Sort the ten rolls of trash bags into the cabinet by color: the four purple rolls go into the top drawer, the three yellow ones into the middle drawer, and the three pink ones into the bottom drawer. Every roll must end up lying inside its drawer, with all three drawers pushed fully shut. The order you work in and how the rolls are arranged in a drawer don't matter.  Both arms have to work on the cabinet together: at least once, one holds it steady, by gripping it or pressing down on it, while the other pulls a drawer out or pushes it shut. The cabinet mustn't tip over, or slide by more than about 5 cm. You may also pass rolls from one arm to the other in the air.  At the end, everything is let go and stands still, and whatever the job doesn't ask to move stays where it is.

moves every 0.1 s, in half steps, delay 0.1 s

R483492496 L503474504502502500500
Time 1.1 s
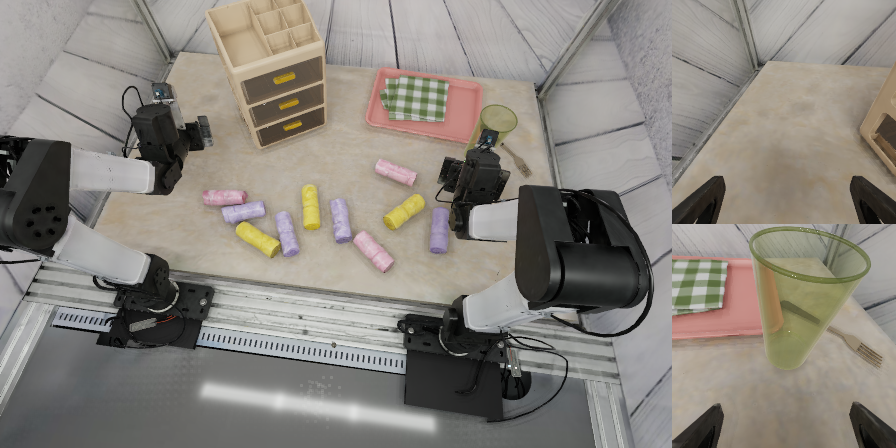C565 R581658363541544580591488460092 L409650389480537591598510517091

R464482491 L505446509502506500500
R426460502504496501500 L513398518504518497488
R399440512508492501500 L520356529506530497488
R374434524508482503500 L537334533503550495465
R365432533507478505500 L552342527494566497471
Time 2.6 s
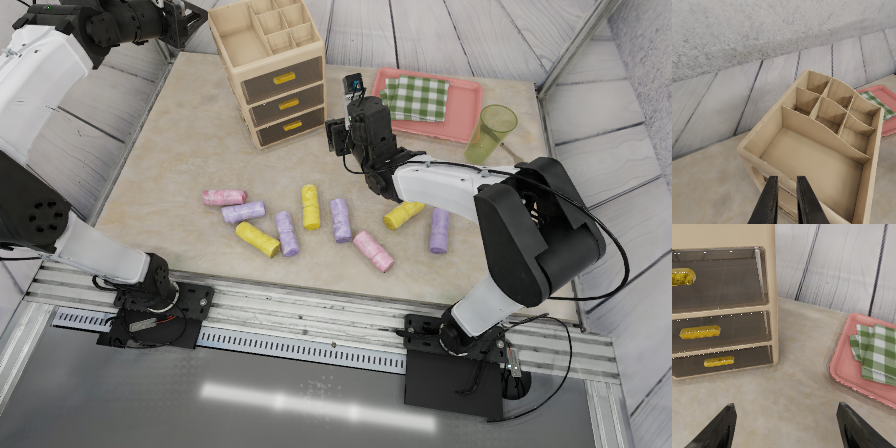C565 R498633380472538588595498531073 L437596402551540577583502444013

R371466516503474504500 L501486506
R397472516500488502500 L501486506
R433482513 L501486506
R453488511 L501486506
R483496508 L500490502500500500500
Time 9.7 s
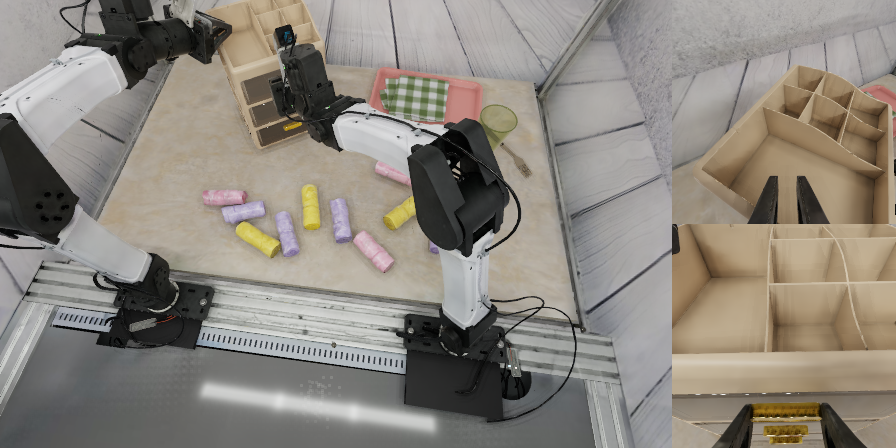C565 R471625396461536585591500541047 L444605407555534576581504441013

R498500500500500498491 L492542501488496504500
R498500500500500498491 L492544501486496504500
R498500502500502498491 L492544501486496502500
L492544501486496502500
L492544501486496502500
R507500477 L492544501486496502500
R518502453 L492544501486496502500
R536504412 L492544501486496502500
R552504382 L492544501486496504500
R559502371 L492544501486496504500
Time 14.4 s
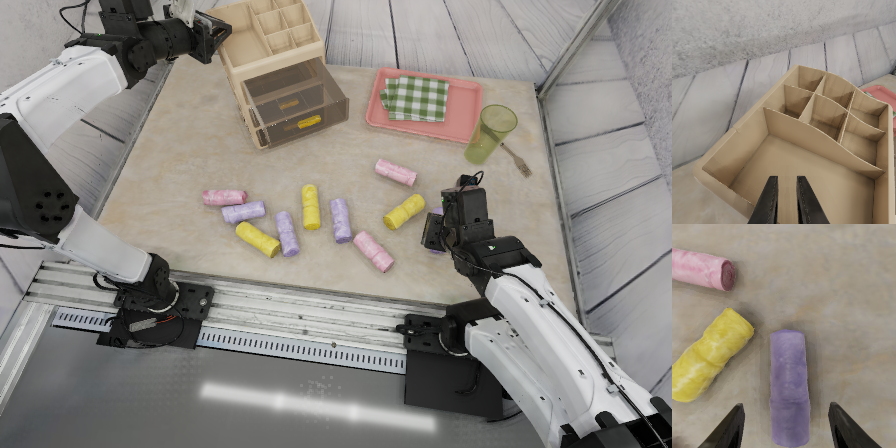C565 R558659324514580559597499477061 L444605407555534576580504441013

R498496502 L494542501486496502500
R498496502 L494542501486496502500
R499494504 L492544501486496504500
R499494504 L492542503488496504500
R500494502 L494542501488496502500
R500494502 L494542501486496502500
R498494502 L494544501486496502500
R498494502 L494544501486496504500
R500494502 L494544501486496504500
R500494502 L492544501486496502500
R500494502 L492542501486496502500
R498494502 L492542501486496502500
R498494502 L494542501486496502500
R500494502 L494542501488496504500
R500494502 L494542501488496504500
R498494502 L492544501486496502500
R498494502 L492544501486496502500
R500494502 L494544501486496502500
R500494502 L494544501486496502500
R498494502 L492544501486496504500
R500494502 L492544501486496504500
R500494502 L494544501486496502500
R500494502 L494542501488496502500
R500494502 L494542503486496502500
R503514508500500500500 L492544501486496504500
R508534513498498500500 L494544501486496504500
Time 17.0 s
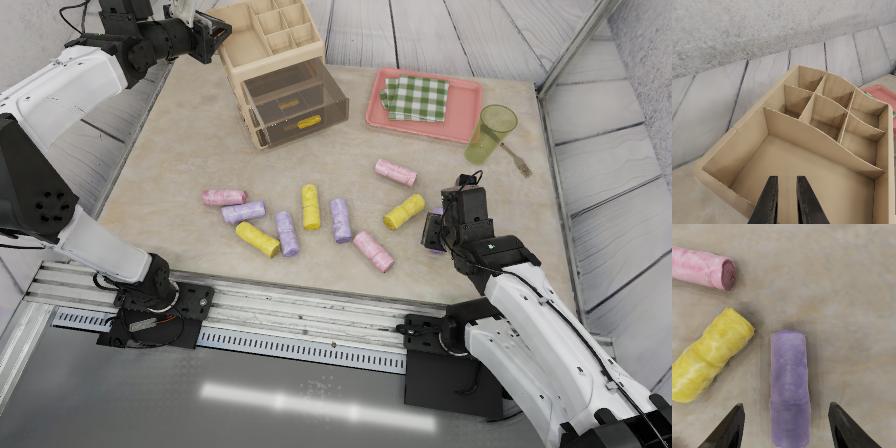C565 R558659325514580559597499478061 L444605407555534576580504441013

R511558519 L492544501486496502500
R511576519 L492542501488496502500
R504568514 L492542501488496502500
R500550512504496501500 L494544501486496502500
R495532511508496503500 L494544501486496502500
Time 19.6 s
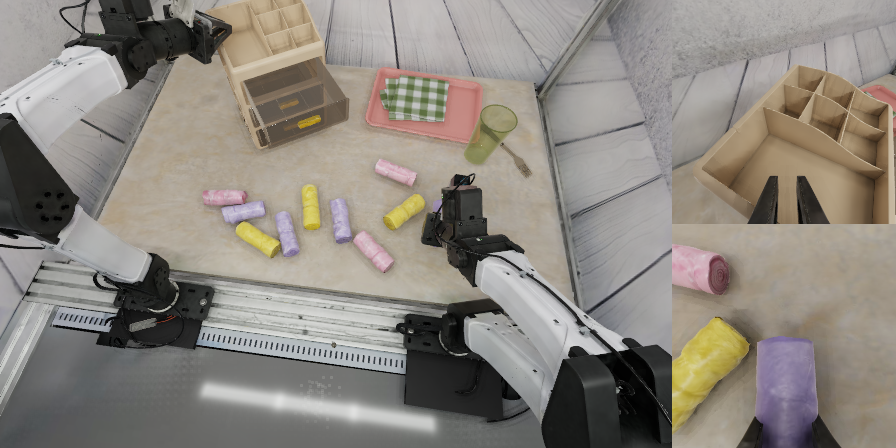C565 R557663331511578561598501481027 L444605407555534576580504441013

R424384507491490493500 L492542501486496504500
R406400507489484491500 L494544501486496504500
R401406512491484491500 L492544501486496502500
R398408520495482491500 L492542501488496502500
R397402529499480492500 L494542501486496502500
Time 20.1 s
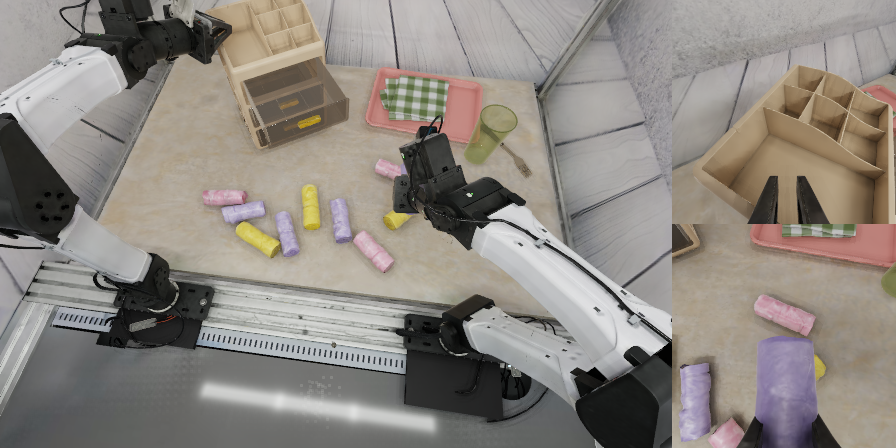C565 R532637338499578562600500502027 L444605407555534576580504441013

R392396539501474496500 L492544501486496502500
R389398542502470498500 L492544501486496504500
R386408552502466498500 L492544501486496504500
R379416559501464496500 L494544501486496502500
R370438565501464496500 L494542501488496502500
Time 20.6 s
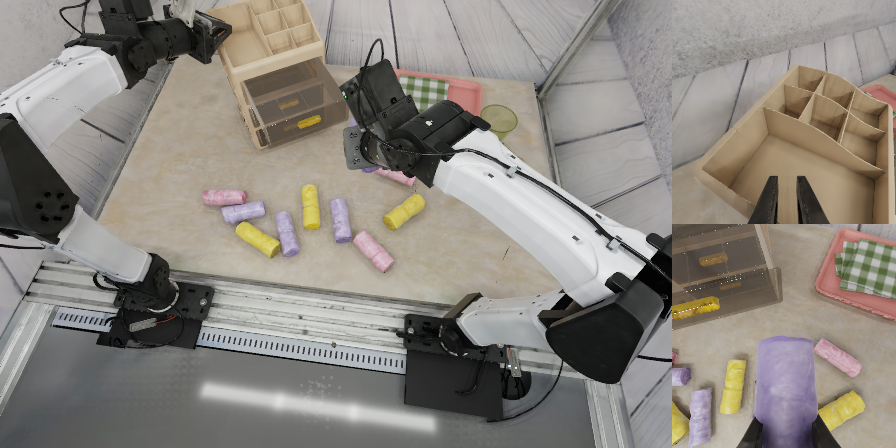C565 R507615351486575564598501521027 L444605407555534576580504441013

R362454566501464496500 L494542501488496502500
R361474560501468496500 L492544501486496504500
R365482557501472496500 L492544501486496504500
R385490544500478498500 L492544501486496502500
R404494536500484498500 L492544501486496502500
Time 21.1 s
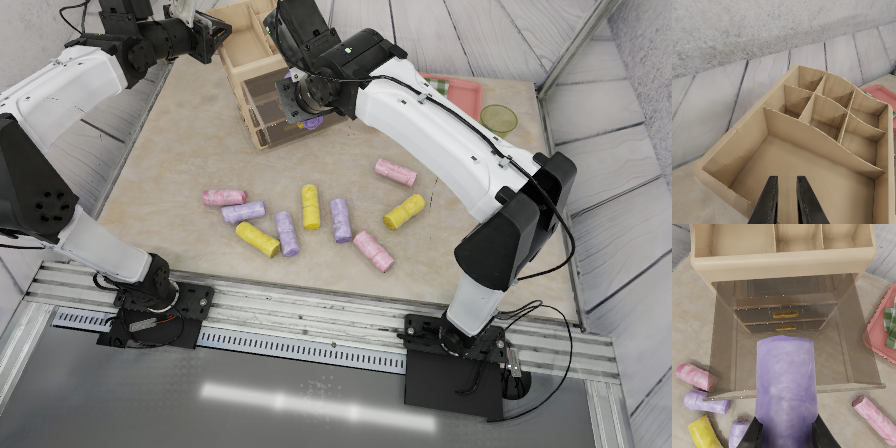C565 R481609366475574563593500538027 L444605407555534576580504441013

R438498519497492496500 L492542501486496502500
R459498510 L494544501486496502500
R484500502499500496500 L494544501486496502500
R500498500500504498500 L492542501488496504500
R506498499 L492544501486496504500
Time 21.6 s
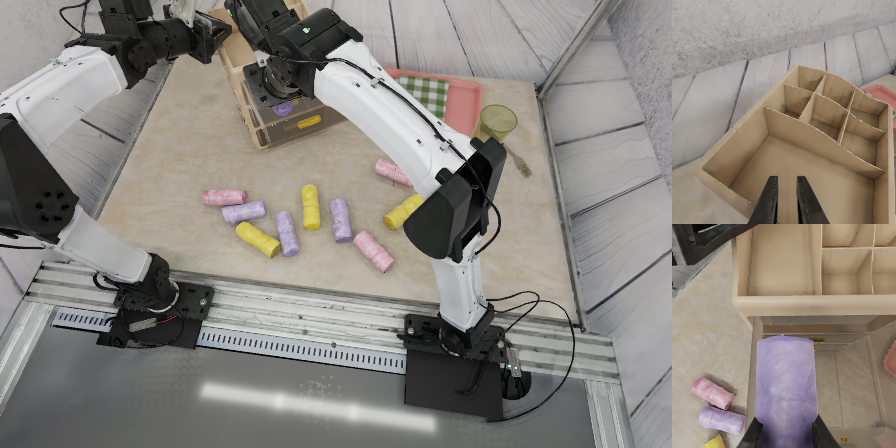C565 R470608371472573562591500542027 L444605407555534576580504441013

R504498499 L494544501486496502500
R504498499 L492544501486496502500
R502496500 L492542501488496502500
R502496500 L492544501486496504500
R502496498 L494544501486496504500
R502496500 L494544501486496502500
R502496500 L492542501486496502500
R502496500 L492542501486496502500
R502496500 L492544501486496504500
R502496500 L492542503488496504500
R502496500 L492542503486496502500
R502496500 L492542501486496502500
R502496500 L492542501486496502500
R500496500 L494542501486496502500
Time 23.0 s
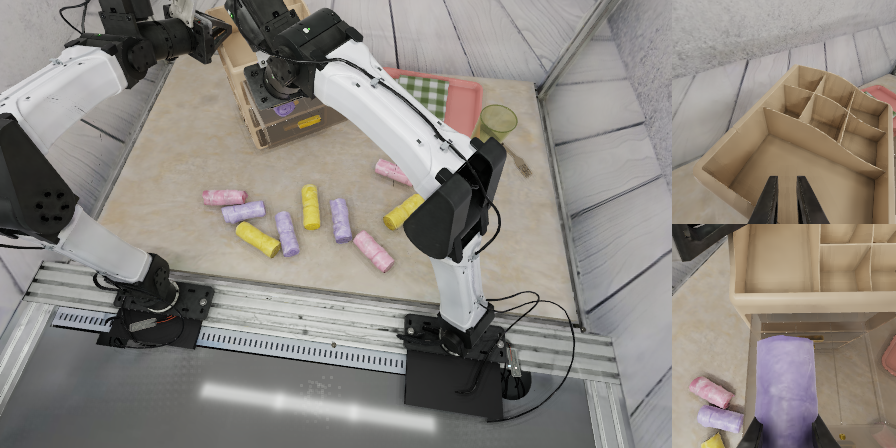C565 R471608371473574562591499541027 L444605407555534576580504441013

R500496500 L492542501488496502500
R500496500 L492542501488496504500
R500496500 L492544501486496504500
R500496500 L492546501486496502500
R500496500 L494544501486496502500
R500496500 L492544501486496502500
R500496500 L492544501486496502500
R500496500 L494544501486496504500
R498496498 L494544501486496504500
R498496498 L492544501486496502500
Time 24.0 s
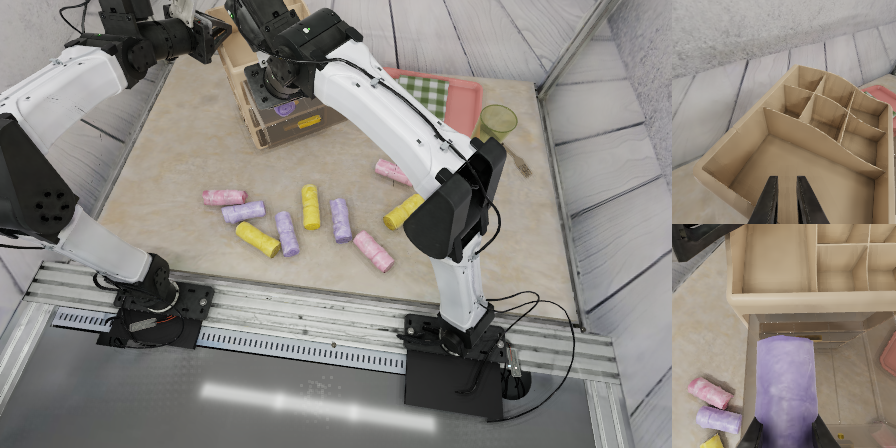C565 R471608371473574562591499540027 L444605407555534576580504441013

R494498515 L492542501486496502500
R488502530504500499500 L494542501486496502500
R477520552 L494542501486496502500
R471546565500498500500 L492542501488496504500
R483576551 L492542501488496504500
R496594531496496499500 L494542501486496502500
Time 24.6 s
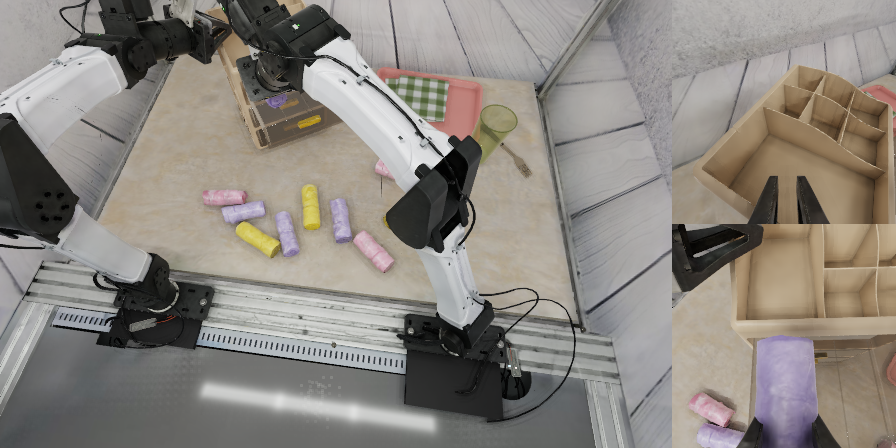C565 R466610378473572564592500540027 L444605407555534576580504441013

R497580510 L492544501486496502500
R493536505505494507500 L492544501486496502500
R487482508514494514500 L494544501486496504500
R492476501510496513500 L492544501486496504500
R496478501507496509514 L492544501486496504500
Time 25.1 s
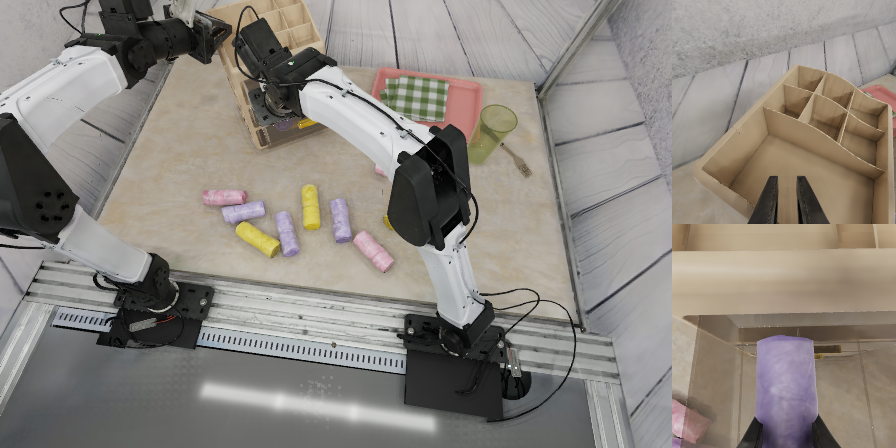C565 R467629380476576561592498540027 L444605407555534576580504441013

R498478500505494507512 L492542503488496504500
R502476498505494507513 L492542503488496502500
R503476495503494506506 L492542501486496502500
R505450489503496506500 L492544501486496502500
R503422481503494506500 L492544501486496502500
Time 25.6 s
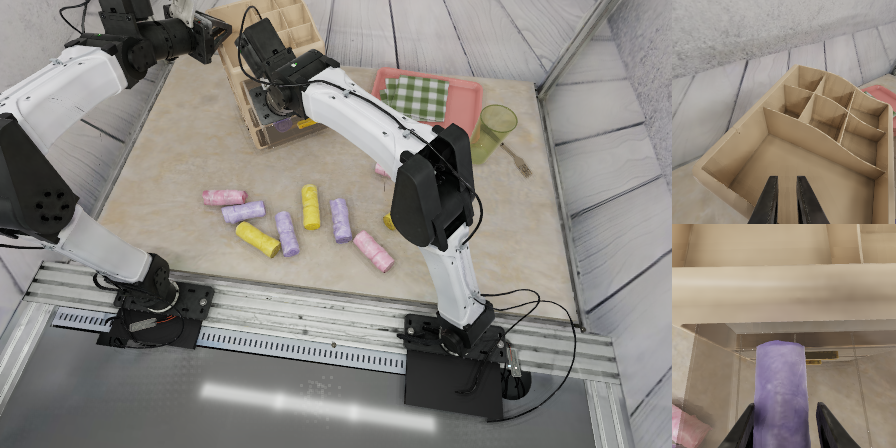C565 R467628381475574562592498539044 L444605407555534576580504441013

R514388454503496506500 L492544501486496504500
R526372428503498506500 L492544501486496504500
R548412398498502500500 L492544501486496502500
R560448383495504497500 L492542501486496502500
R581514372489512493505 L492542501488496502500
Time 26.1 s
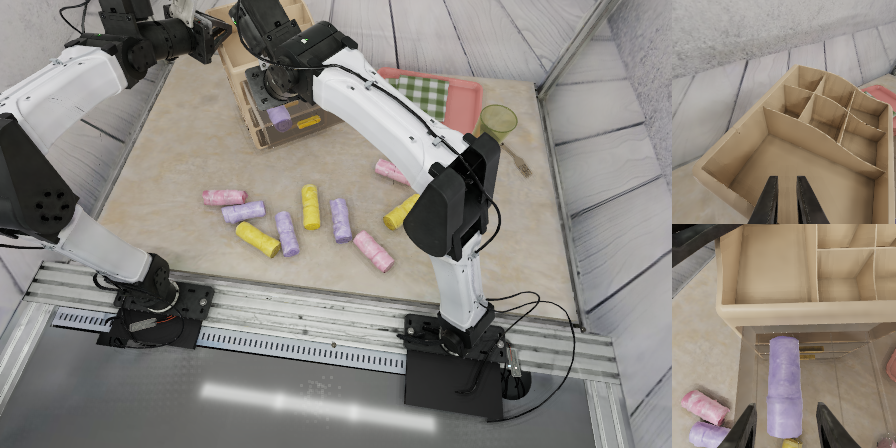C565 R472609370472571564592500540044 L444605407555534576580504441013

R593564374487518492505 L492542501488496504500
R591600388485524494507 L492544501486496502500
R581606404488528498505 L492544501486496502500
R570614422494532503509 L492544501486496502500
R564624426499534506506 L492544501486496502500
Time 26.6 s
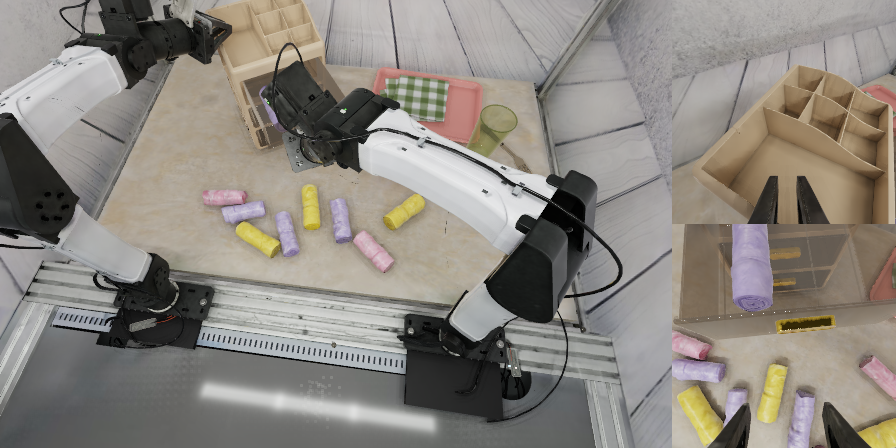C565 R490628346486580558596496529056 L444605407555534576580504441013

R560630435503532508505 L492544501486496502500
R553624444507530509500 L492544501486496504500
R540604466509526509500 L492544501486496504500
R529590480509522509500 L492544501486496502500
R516562500507516509500 L492542501486496502500
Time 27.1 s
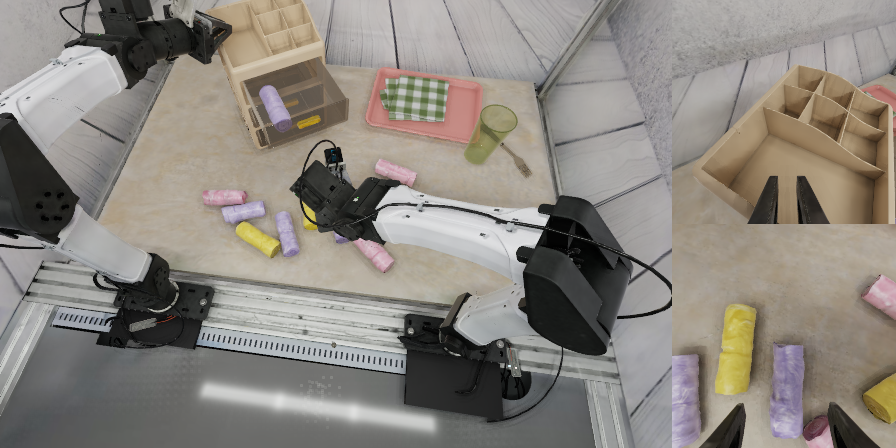C565 R501655332496581558599495514060 L444605407555534576580504441013

R511548509505512505500 L492542503486496502500
R503524510505506503500 L492542501486496502500
R501512506 L492542503488496504500
R508508501 L492542501488496504500
R512510498 L492542501486496502500
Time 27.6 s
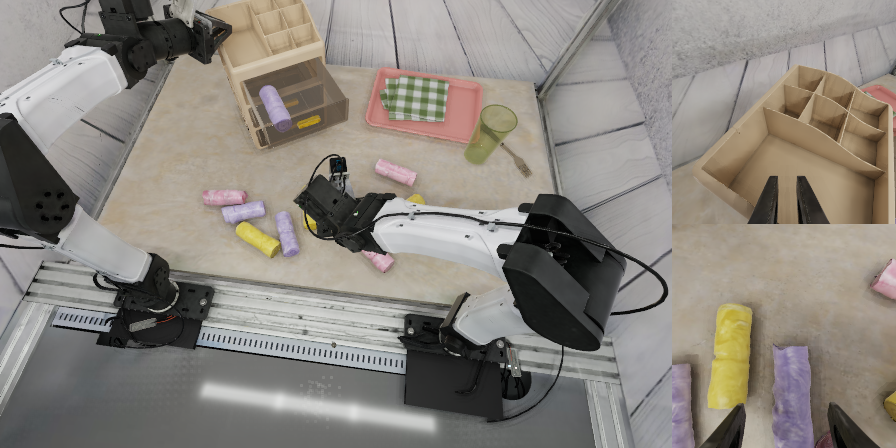C565 R500658334493579561599500511060 L444605407555534576580504441013

R512512496499502494500 L492544501486496502500
R512512496499502494500 L492544501486496502500
R512512496 L492542501486496502500
R514512498497502494500 L492544501486496504500
R514512498497502494500 L492542501486496504500
R512512496 L492542503486496502500
R512512496 L492542503486496502500
R512512496 L492542503488496502500
R512510496 L492542503488496502500
R510508497 L492542501486496502500
R510508497 L492544501486496504500
R510508497 L492544501486496504500
R510506497 L492542501486496502500
R510506497 L492542503488496502500
R510506497 L492542503488496502500
R510506497 L492544501486496502500
R510506497 L492544501486496504500
R508506497 L492544501486496504500
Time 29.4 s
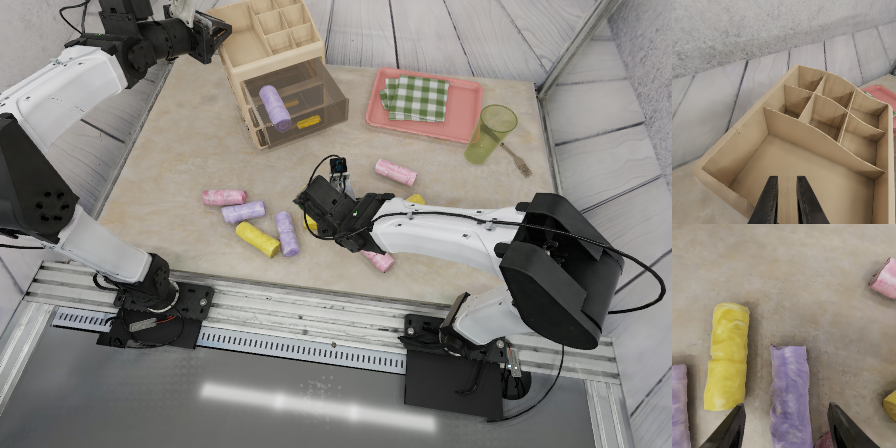C565 R501659334495579560599499510060 L444605407555534576580504441013

R506504497 L492544501486496502500
R504504497 L492542501486496502500
R504502497 L492542501486496502500
L492542501486496502500
L492542503488496504500
R501518508 L492542501488496504500
R502534516496498501500 L492542501486496502500
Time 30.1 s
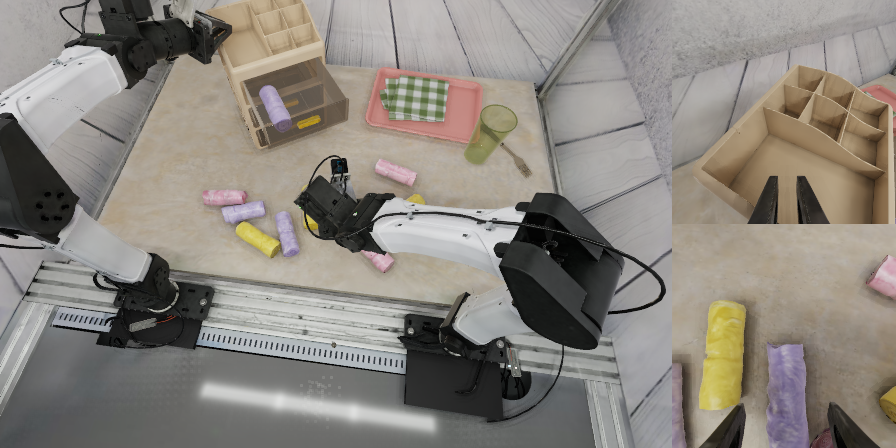C565 R501659333496580560599498510060 L444605407555534576580504441013

R499554522 L492544501486496502500
R491562523499496504500 L492544501486496502500
R480554515499492508500 L492544501486496502500
R475542510501492510500 L492544501486496502500
R473524508504492512500 L492544501486496504500
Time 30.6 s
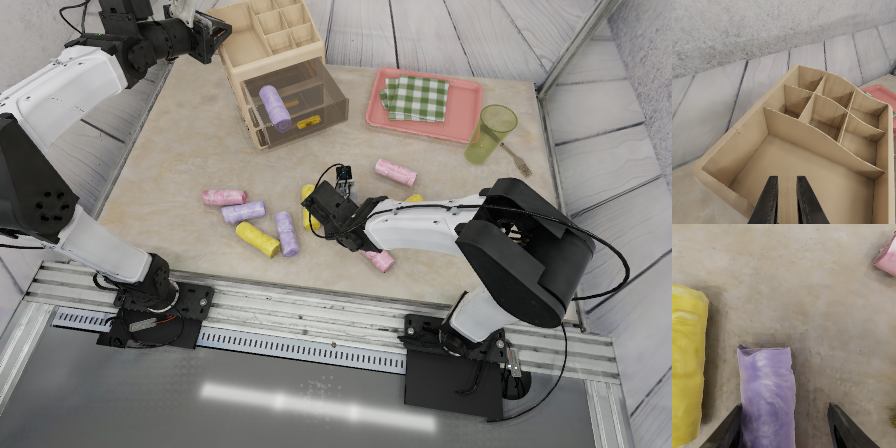C565 R505671336500582558600494508060 L444605407555534576580504441013

R475518506503492510500 L492544501486496504500
R478510505501494508467 L492542501486496502500
R480506503501494508467 L492542501488496502500
R482502501499494506482 L492542503486496502500
R484502500499494506500 L492544501486496502500
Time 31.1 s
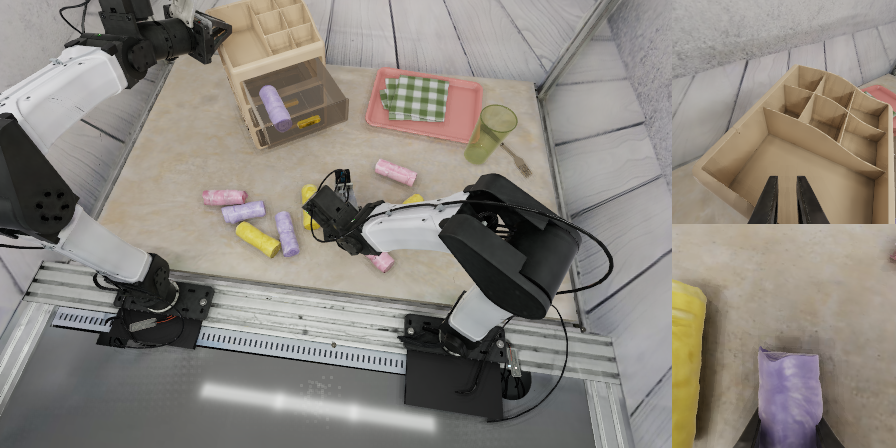C565 R504674337498581559600496508030 L444605407555534576580504441013

R484502500499494504500 L492544501486496502500
R484502500499494504500 L492544501486496504500
R484500500499494504500 L492544501486496504500
R484500500499494504493 L492542501486496502500
R484500500499494504493 L492542503486496502500
R484500500499494504494 L492542503486496502500
R484500500499494504495 L492542501488496502500
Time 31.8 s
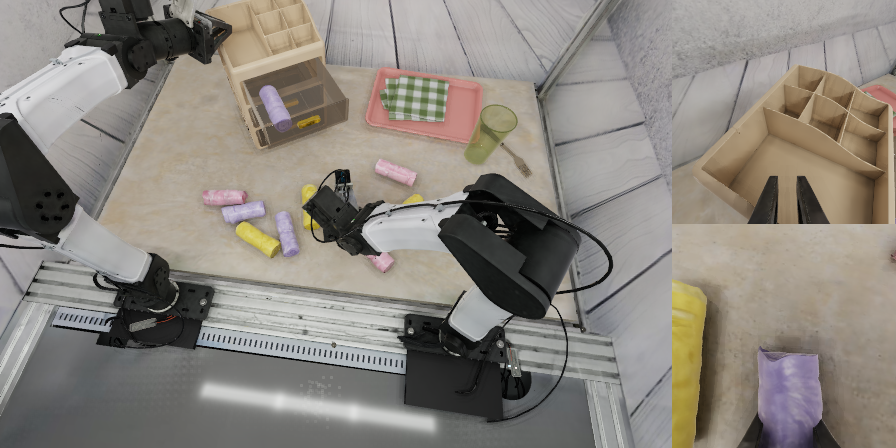C565 R504674337498581559600496508027 L444605407555534576580504441013

R486500500499494504495 L492542501488496504500
R488500500499496504505 L492542501486496504500
R490500499 L492544501486496502500
R492500499 L492544501486496502500
R485466508501498504500 L492542501486496502500
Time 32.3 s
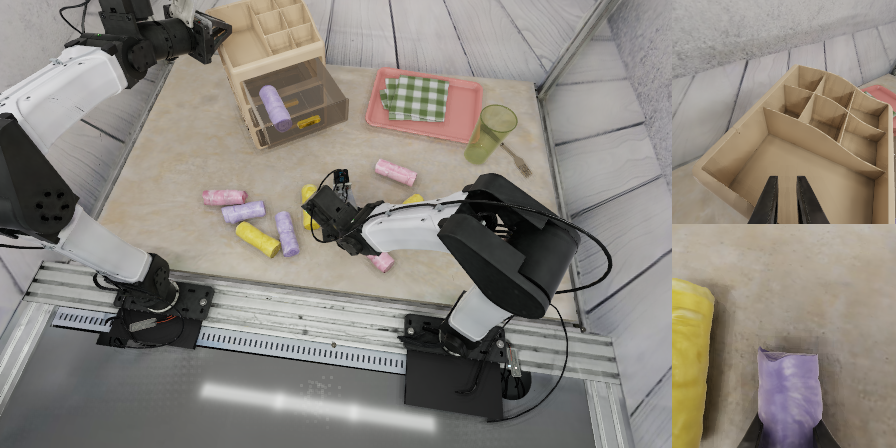C565 R503674337496581559600498510026 L444605407555534576580504441013

R476432517503496508500 L492544501486496502500
R472384530505492507500 L492542501486496504500
R471344540507490507500 L492542501486496504500
R476312544509484505500 L492542503488496502500
R481306537504478501500 L492542503488496502500
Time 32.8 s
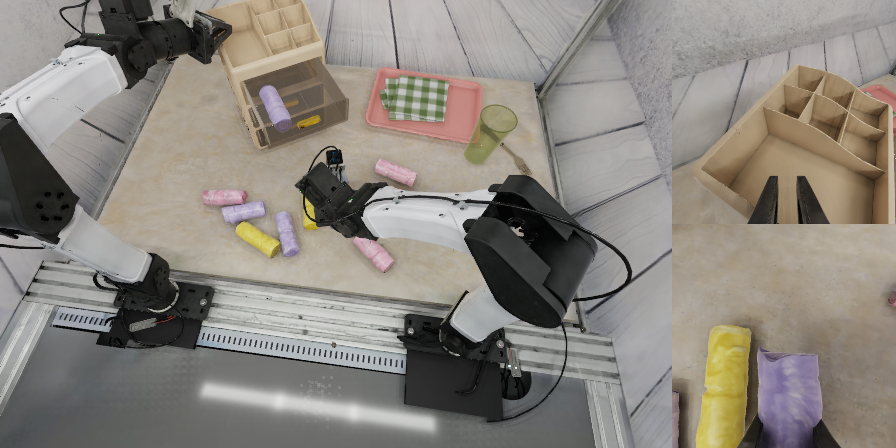C565 R496654344490578561599502514026 L444605407555534576580504441013

R491312523503472495500 L492542501486496502500
R496318513501470494500 L492544501486496502500
R491332519503468492500 L492544501486496502500
R482342533503468494500 L492544501486496504500
R469384567503472494500 L492544501486496504500
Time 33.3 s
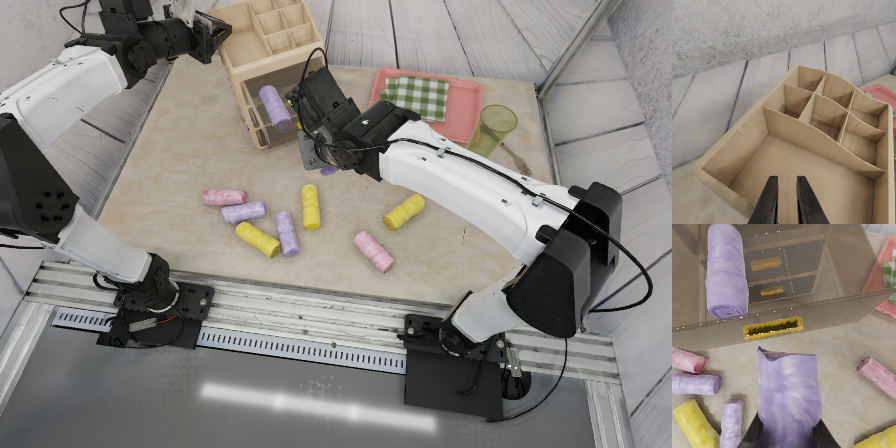C565 R491615354478573564596504529026 L444605407555534576580504441013

R456430591501474492500 L492544501486496502500
R456478593499478490500 L492542503486496502500
R459494584497480494500 L492542503486496502500
R471494554497486496500 L492542501488496504500
R479482537502490502500 L492542501488496502500
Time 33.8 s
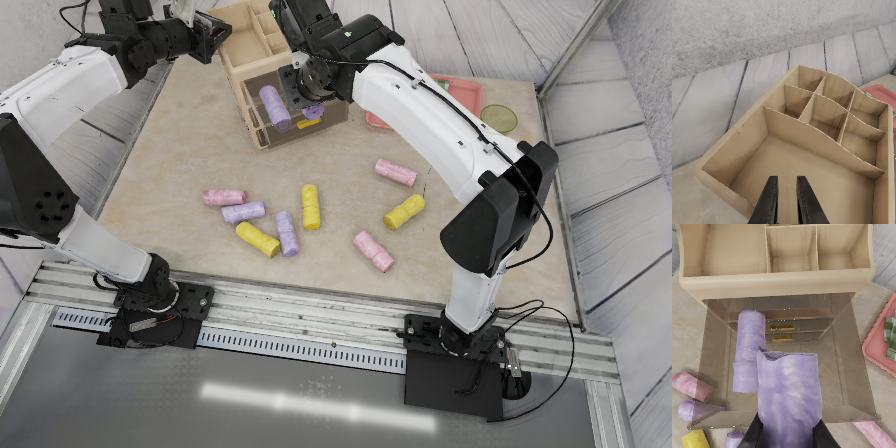C565 R482610374474574561592500539026 L444605407555534576580504441013

R489480512504494501500 L492542501486496502500
R494484501504498499500 L492544501486496502500
R496484499 L492544501486496502500
R496482501 L492544501486496504500
R498482502 L492544501486496504500
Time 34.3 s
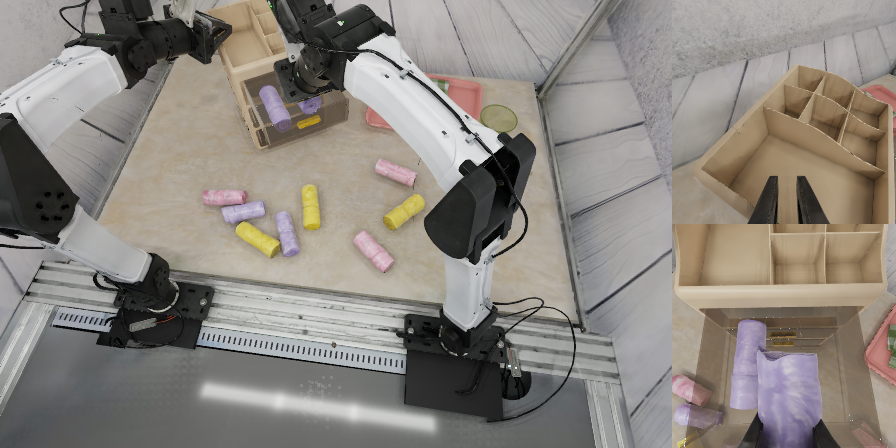C565 R482610375474575560591499541026 L444605407555534576580504441013

R498480502506500503500 L492544501486496502500
R496480503506500503500 L492542503486496502500
R496480503506500503500 L492542501488496502500
R496480503506500503500 L492542501488496502500
R496480503506500503500 L492544501486496502500
R496480503506500503500 L492544501486496504500
R498480502506500503500 L492544501486496504500
R499480504506502503500 L492544501486496502500
R499482504 L492544501486496502500
R500482502 L492542501486496502500
R500482502 L492542501486496502500
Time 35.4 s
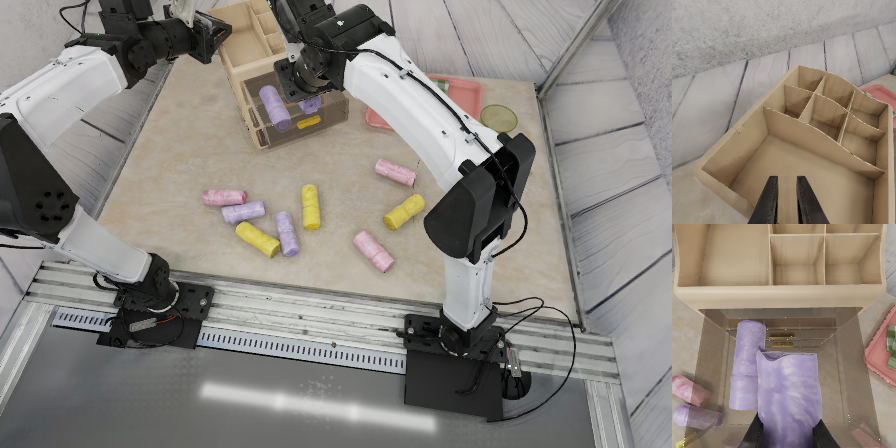C565 R482610376474575561591499541026 L444605407555534576580504441013

R498482502 L492542501488496504500
R498482502 L492542503488496502500
R498482502 L492542501486496502500
R498482502 L492544501486496502500
R498482502 L492544501486496502500
R498484500 L492544501486496504500
R498486500 L492544501486496504500
R500490498 L492544501486496502500
R500490498 L492542503488496502500
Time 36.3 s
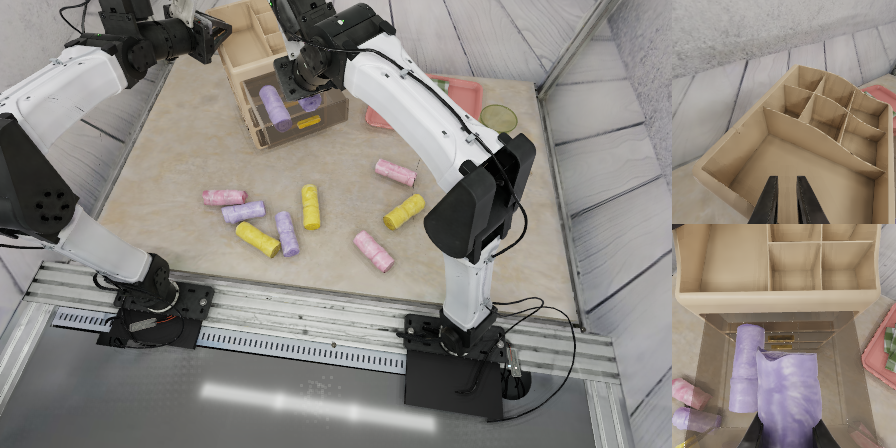C565 R482609376474574562592498540026 L444605407555534576580504441013

R500492498 L492542503486496502500
R500492498 L492544501486496502500
R492498515 L492544501486496502500
R484506532500500502500 L492544501486496504500
R471526554500500502500 L492544501486496504500
R461562566498498500500 L492544501486496502500
R474608544494498497500 L492542501486496502500
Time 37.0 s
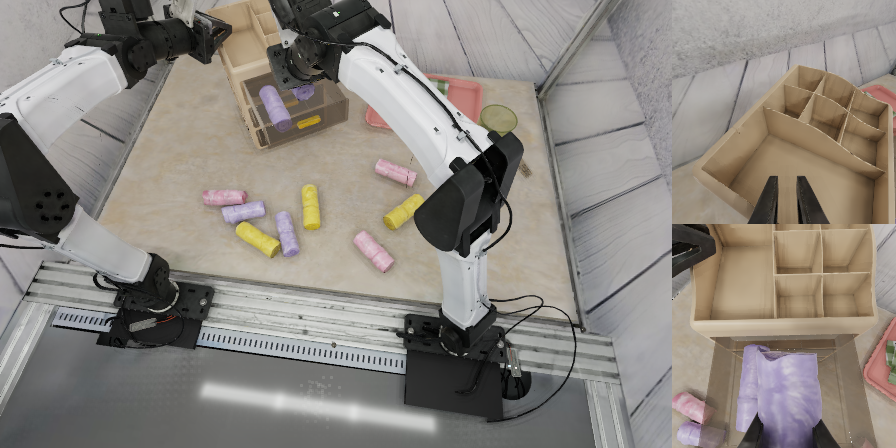C565 R477608382472570565592500540026 L444605407555534576580504441013

R489632520491498495500 L492542503488496502500
R483612496494500497500 L492542501488496502500
R470566488500502502500 L492544501486496502500
R459498496511502509500 L492544501486496504500
R458490488507502507500 L492544501486496504500
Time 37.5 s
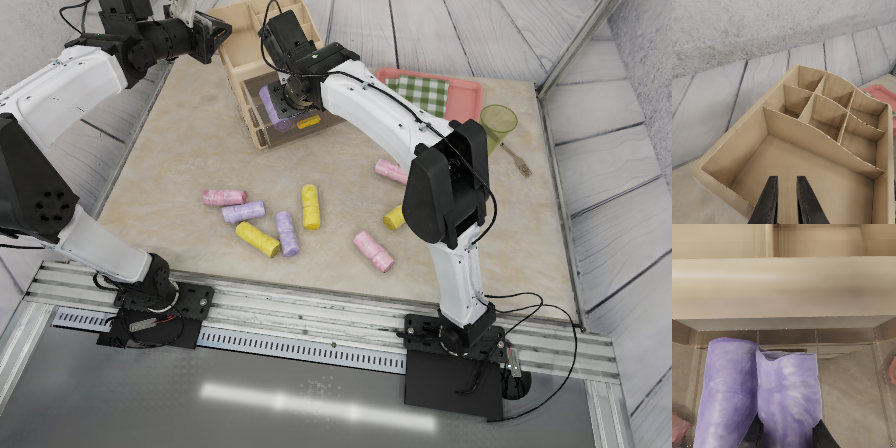C565 R473628384475574562592497540026 L444605407555534576580504440013

R475492491505502505514 L492544501486496504500
R490494497501504504512 L492542503486496502500
R498496502500504502514 L492542503488496504500
R502496502498502502506 L492542503488496504500
R507486493 L492542501486496502500
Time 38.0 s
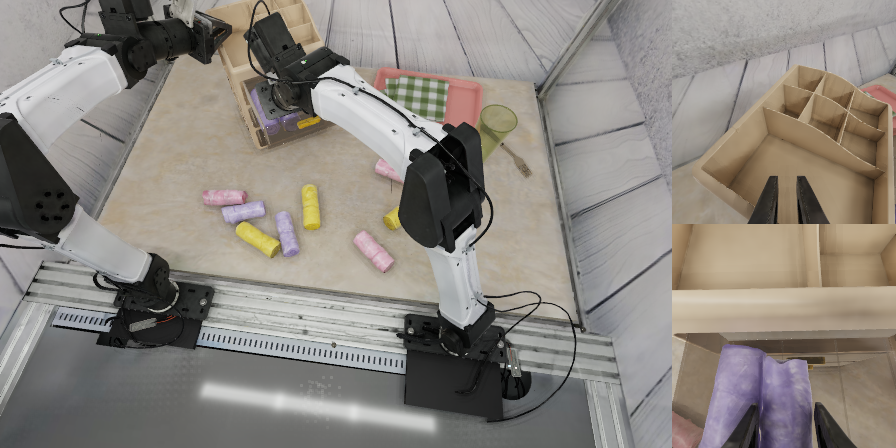C565 R470626383473571565592498540044 L444605406555534576580504440013

R510472484494502497500 L492544501486496502500
R522430458496502499500 L492544501486496504500
R535402434 L492542503486496504500
R544434399489502493500 L492542503486496504500
R548456378489502491500 L492542503488496502500
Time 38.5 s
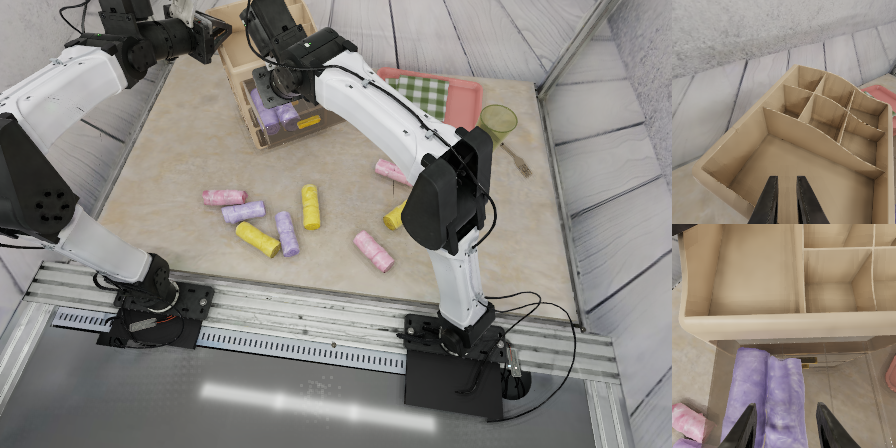C565 R472613378473571566592499539044 L444605407555534576580503440013

R538506355485504496500 L492542503488496502500
R525556347480508499500 L492544501488496504500
R510604351472512502506 L492544501486496504500
R499624363469516506506 L492544501486496502500
R499642377467518513507 L492544501486496502500
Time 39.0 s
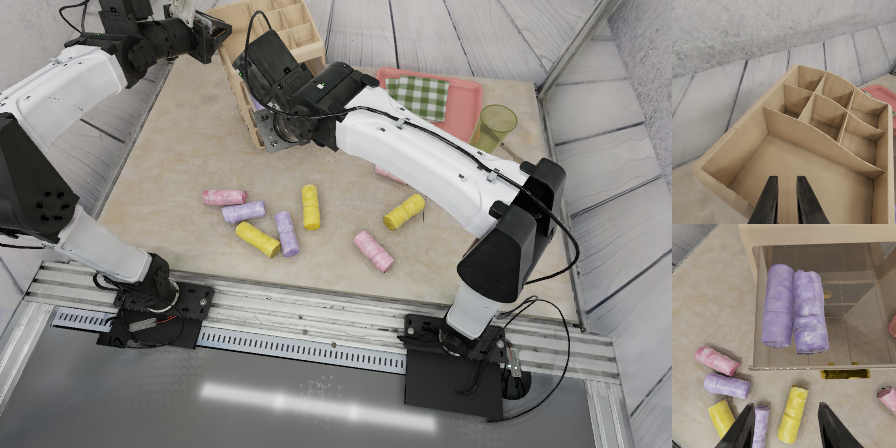C565 R474620348474578557592502539049 L444605407555535576580503440013

R502648385466518517500 L492544501486496504500
R502644401472518520500 L492544501486496504500
R497634409475516522500 L492544501486496504500
R489620433480512519500 L492542503488496502500
R485610454484510516500 L492542503488496502500
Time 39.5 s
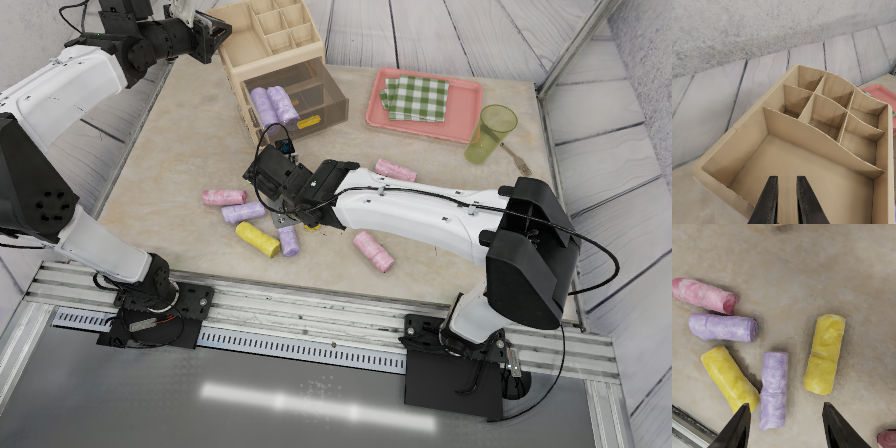C565 R476650327475586545594512531053 L444605407555535576580503440013

R485580480490508514500 L492542501488496504500
R489568491491506507500 L492544501486496504500
R494542497494504503500 L492544501486496504500
R502520500 L492544501486496502500
R509516495 L492544501488496502500
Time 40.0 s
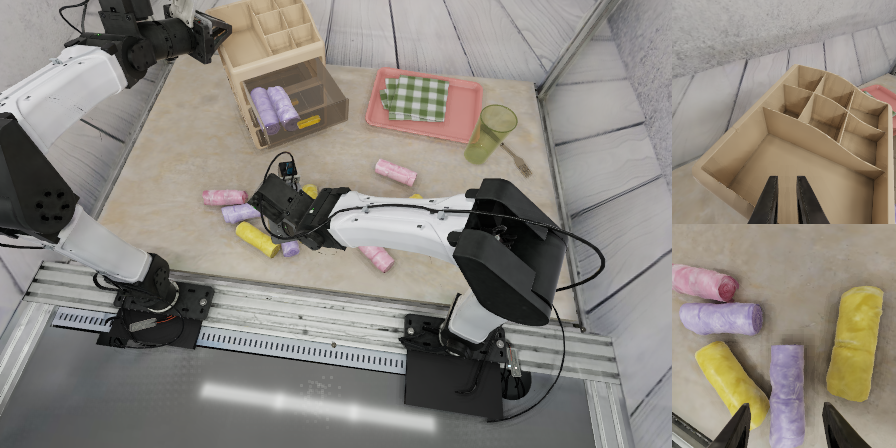C565 R472657327469583546594520527053 L444605407555535576580503440013

R513520492495500495500 L492542501488496504500
R511520490495498495500 L492544501486496504500
R513520490493500495500 L492544501486496502500
R513522490493500493500 L492544501486496502500
R514522488493500493500 L492544501488496504500
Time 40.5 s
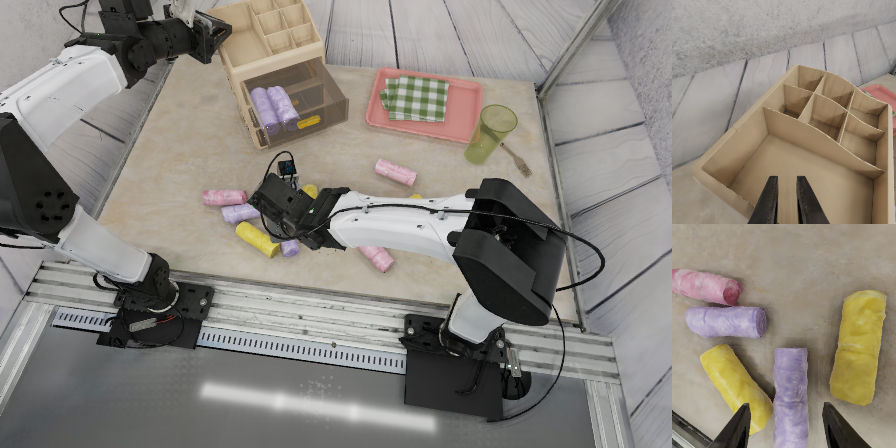C565 R472656327468583546594520528053 L444605407555535576580503440013

R512522488493500493500 L492544501486496504500
R515522490493500493500 L492544501486496502500
R515522490493500493500 L492544501486496502500
R515522490493500493500 L492544501488496502500
R515522490493500493500 L492544501486496504500
R515522490493500493500 L492544501486496504500
R514522488493500493500 L492544501486496502500
R512522488493498493500 L492544501488496504500
R514522488493498493500 L492542501488496504500
R515522490493500493500 L492544501486496502500
R512522488493500493500 L492544501486496502500
R512522488493500493500 L492544501486496502500
R514522488493500493500 L492544501486496504500
R515522490493500493500 L492544501486496504500
R515522490493500493500 L492544501486496502500
R514522488493500493500 L492542501488496502500
R512522488493498493500 L492542503488496502500
R512522488493498493500 L492544501486496504500
R515522490493500493500 L492544501486496504500
R508536497493498493500 L492544501486496502500
R501552506493498493500 L492542501488496502500
R495574509493496491500 L492542501488496502500
R491586511493496493500 L492544501486496504500
R492576503495496495500 L492544501486496504500
R494562497 L492544501486496502500
R501550492 L492544501488496502500
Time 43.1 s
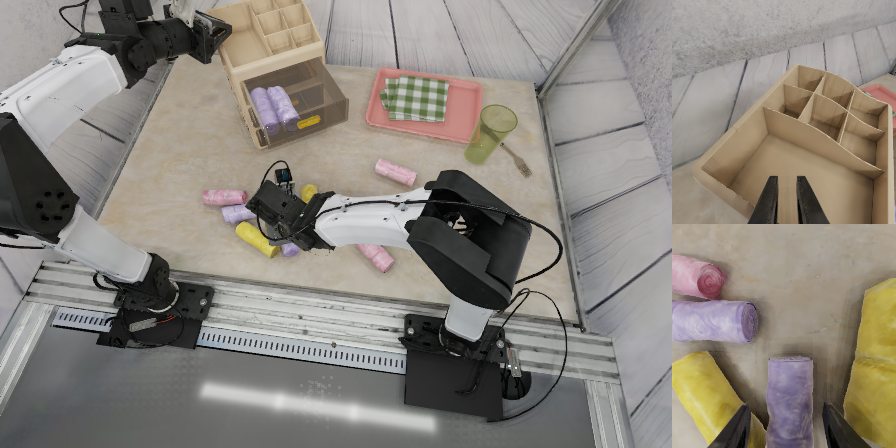C565 R469668329470585544594519528053 L444605407555535576580503440013

R504548487 L492542501488496502500
R511546488495498495474 L492544501486496504500
R514542488495500495474 L492544501486496504500
R516536488495500493480 L492544501486496502500
R518534487495500493493 L492544501488496502500
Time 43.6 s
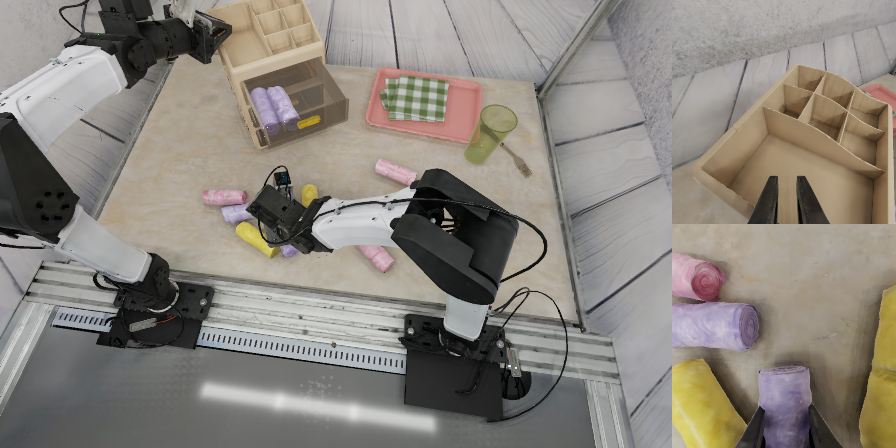C565 R468670330468583545594521528026 L444605407555535576580503440013

R518534487495500491500 L492542501488496502500
R518534485495500491500 L492544501486496504500
R518534485495500491500 L492544501486496504500
R520534485495500491506 L492544501486496502500
R520532485495498491500 L492544501488496502500
R515500494495498493500 L492542501488496502500
R512466500495498495500 L492544501486496504500
R524422515499498494500 L492544501486496504500
R534382528501496494500 L492544501486496502500
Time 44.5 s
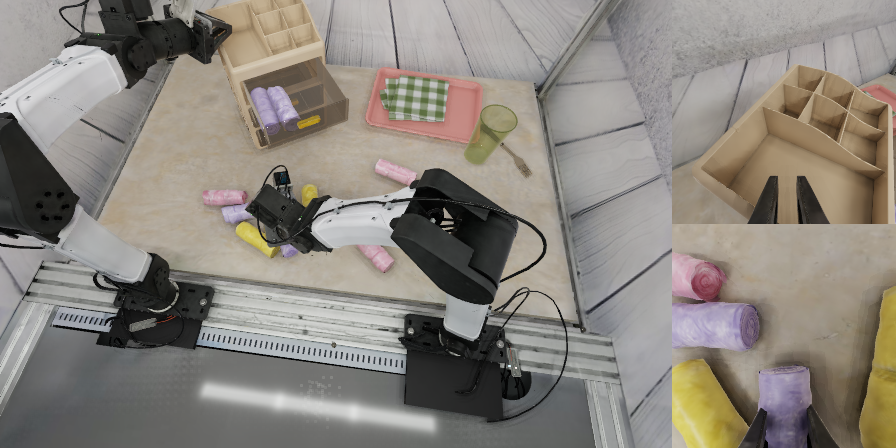C565 R468668330470584544594519528025 L444605407555535576580503440013

R553346547507494495500 L492544501488496502500
R568338553509492491500 L492542501488496502500
R580344539510490482500 L492544501486496502500
R583354527507488477500 L492544501486496504500
R582358521509486475500 L492544501486496504500
